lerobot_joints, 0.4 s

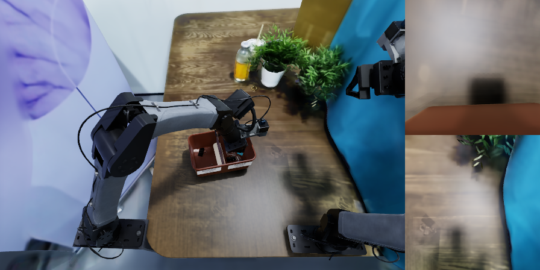R joints -13 77 98 -83 -6 -12, 277 -356 322, 49 0 -87, 0 -100 0, 90. L joints -50 123 91 -37 12 27, 285 -90 48, 6 -40 -91, -98 -18 1, 34. Camera -73 4 667, 55 5 -84, 3 -100 -4
{"right_j1.pos": -13.2, "right_j2.pos": 76.6, "right_j3.pos": 98.4, "right_j4.pos": -83.0, "right_j5.pos": -6.3, "right_j6.pos": -11.9, "right_grip.pos": 97, "left_j1.pos": -50.3, "left_j2.pos": 123.3, "left_j3.pos": 91.2, "left_j4.pos": -37.0, "left_j5.pos": 12.2, "left_j6.pos": 27.0, "left_grip.pos": 37}

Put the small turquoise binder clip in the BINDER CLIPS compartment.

{"right_j1.pos": -13.2, "right_j2.pos": 76.6, "right_j3.pos": 98.4, "right_j4.pos": -83.0, "right_j5.pos": -6.3, "right_j6.pos": -11.9, "right_grip.pos": 98, "left_j1.pos": -51.1, "left_j2.pos": 125.6, "left_j3.pos": 91.7, "left_j4.pos": -37.2, "left_j5.pos": 11.0, "left_j6.pos": 26.6, "left_grip.pos": 36}
